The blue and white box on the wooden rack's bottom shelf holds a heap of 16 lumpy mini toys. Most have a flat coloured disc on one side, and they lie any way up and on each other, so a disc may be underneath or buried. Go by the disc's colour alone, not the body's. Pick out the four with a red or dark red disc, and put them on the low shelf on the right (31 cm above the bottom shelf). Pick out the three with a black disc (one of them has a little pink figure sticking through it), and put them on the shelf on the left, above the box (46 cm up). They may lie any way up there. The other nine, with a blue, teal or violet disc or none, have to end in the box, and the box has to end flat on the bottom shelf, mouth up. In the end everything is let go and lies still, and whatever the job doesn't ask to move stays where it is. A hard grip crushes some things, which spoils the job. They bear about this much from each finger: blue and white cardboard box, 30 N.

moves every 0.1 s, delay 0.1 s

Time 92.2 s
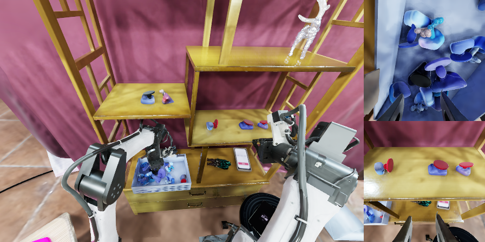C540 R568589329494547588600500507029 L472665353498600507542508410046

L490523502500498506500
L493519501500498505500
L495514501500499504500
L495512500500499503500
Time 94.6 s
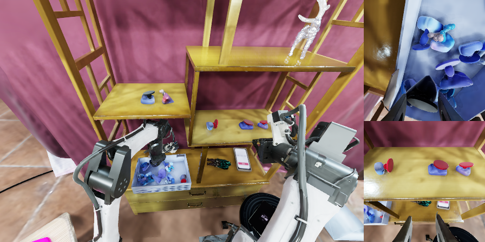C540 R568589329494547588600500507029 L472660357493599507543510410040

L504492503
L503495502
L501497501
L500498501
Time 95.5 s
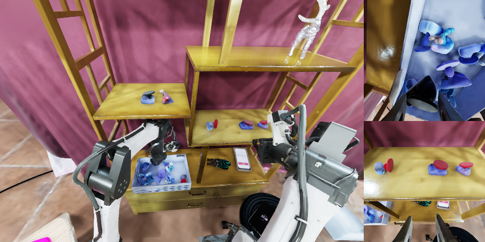C540 R568589329494547588600500507029 L473658357493599511543513411040

L491460454529492499500
L485447451529490497500
L480442452527489497500
L479431462526489494500
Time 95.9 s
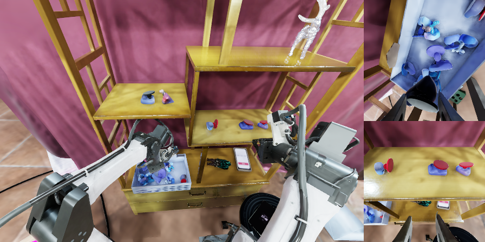C540 R568589329494547588600500507029 L472643342495592539548537420040

L480424467524490493500
L480424472522491492500
L482420477523491491500
L480419479523491490500
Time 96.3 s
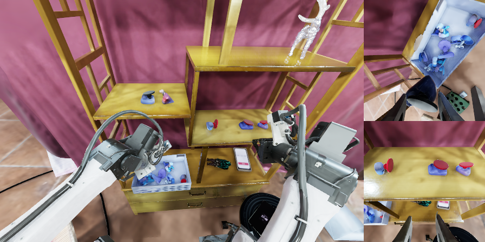C540 R568589329494547588600500507029 L467619330497580560556551435040

L479419480523490490500
L477419483523490490500
L476420486523490489500
L475423494522488490500
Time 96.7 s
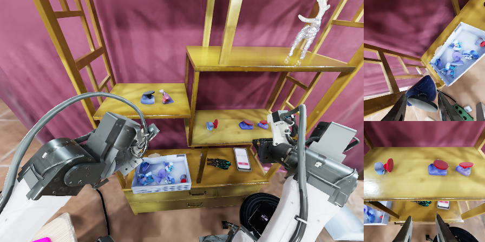C540 R568589329494547588600500507029 L462591323501563577567557453040

L476426501520487491500
L480428517518484491500
L483430531518482490500
L488451552512482491500
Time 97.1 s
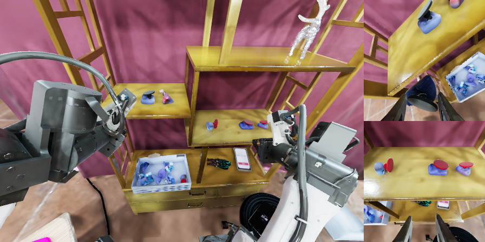C540 R568589329494547588600500507029 L456563324497542591579556476040

L492467564508484491500
L493494564502488493500
L496514560498492494500
L493513531501496495500
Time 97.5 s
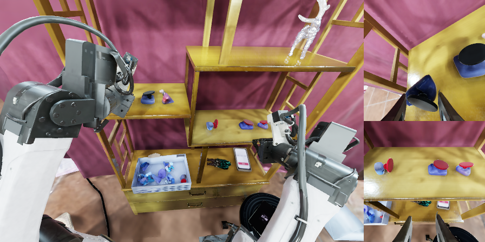C540 R568589329494547588600500507029 L453555346483537591586552495040

L491507510504499496500
L492509500502500498500
L493508497
L496506498
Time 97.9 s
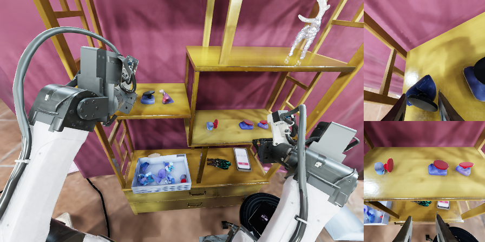C540 R568589329494547588600500507029 L452558352481536591587549499040

L497506500
L499502499500501499526
L501499499501501499526
L501498499501501499513
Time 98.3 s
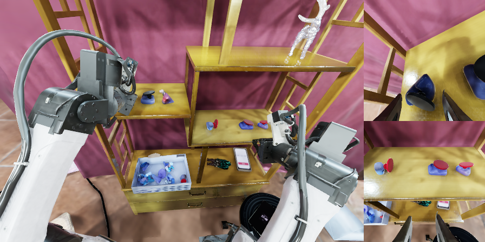C540 R568589329494547588600500507029 L452560352481536591587548499058

L500498499
L499498499
L500498499
L500498499
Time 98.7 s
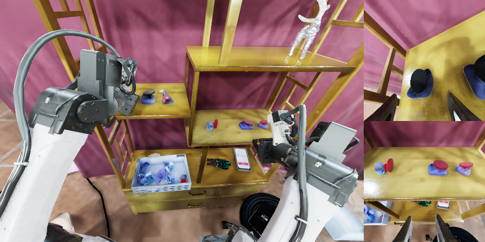C540 R568589329494547588600500507029 L452560352481536591587548499065

L500498499
L500498499
L500498499
L499498499
L499498498
L498499498
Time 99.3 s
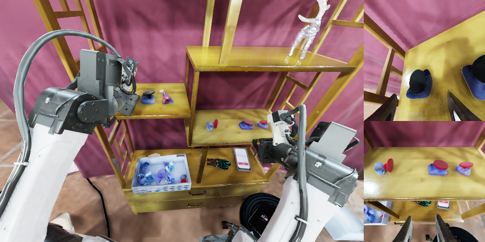C540 R568589329494547588600500507029 L452559353483536592588548498065

L498500499
hold
L499503501
L500504502
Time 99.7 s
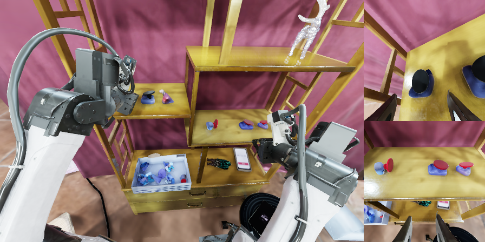C540 R568589329494547588600500507029 L452558352483535592588547499065

L500504502
R515504497497506501500 L503494486
R530508494495512501500 L505483471501500500500
R547512491492518501500 L509480456501503499500
R556511487490520499500 L511484448501506498500
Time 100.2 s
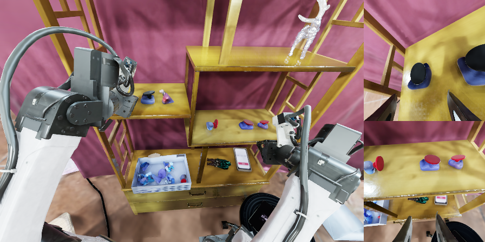C540 R575591328500551586600503498029 L453558347484538591588548495065

R559510484490521498500 L515514446494514498500
R558508483490520496500 L519537447489520498500
R549505484491516496500 L523558459485524499500
R542502485492514496500 L529566474485526498500
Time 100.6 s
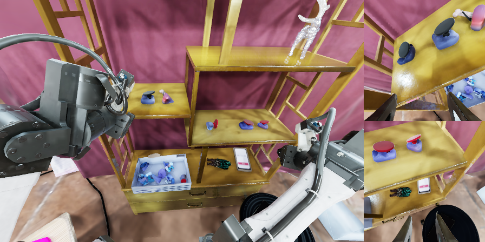C540 R594597324518561577596505474029 L457564329498545589586546479065

R525498490495508496500 L535572489484527498500
R512496494498504496500 L537576495483528500500
R503491497500501495500 L537576499484528500495
R501490498500500495500 L537574500485529500495
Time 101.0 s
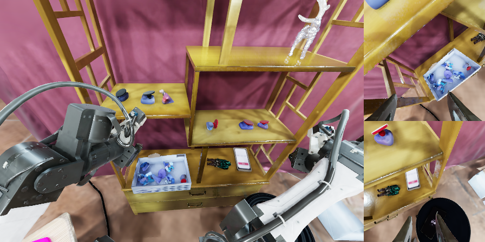C540 R603601321524567571593504465029 L465588325519559579580538453064

R500490498501500495500 L535573502485530499494
R500489498501500495500 L535573504484530499500
R500491499501500496500 L534570506484531498494
R499493499 L534568509484532497500
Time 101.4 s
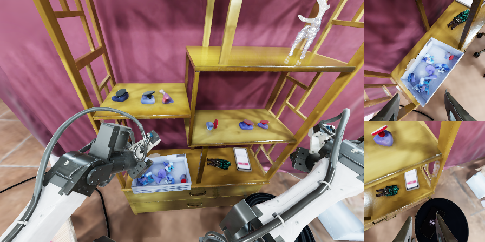C540 R603599321525566571593502464029 L473613327537570561566526430056

R499496499 L533565515483534496495
L533562520481536495500
L532556528480537495500
L532545536482537493500
